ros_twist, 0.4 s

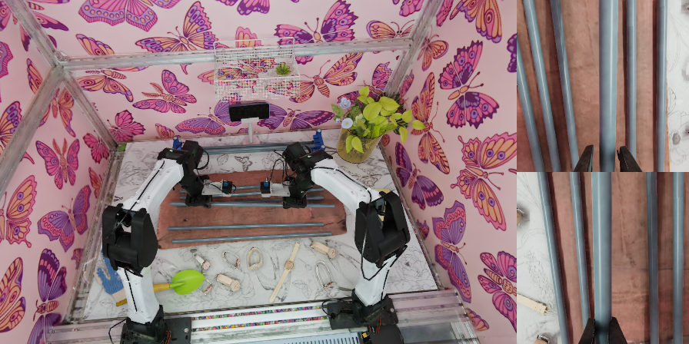R 335 -117 107, 0 31 -95, 99 -10 -4, 12. L 362 142 110, -7 -28 -96, -99 10 4, 22. Camera -97 1 943, 56 -4 -83, -8 -100 -1

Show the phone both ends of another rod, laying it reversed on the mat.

right_twist: {linear: {x: -0.035, y: 0.018, z: -0.013}, angular: {x: 0.14, y: 0.24, z: -0.56}}
right_gripper: {position: 0.000}
left_twist: {linear: {x: -0.022, y: -0.048, z: 0.068}, angular: {x: -0.23, y: 0.16, z: 0.60}}
left_gripper: {position: 0.050}
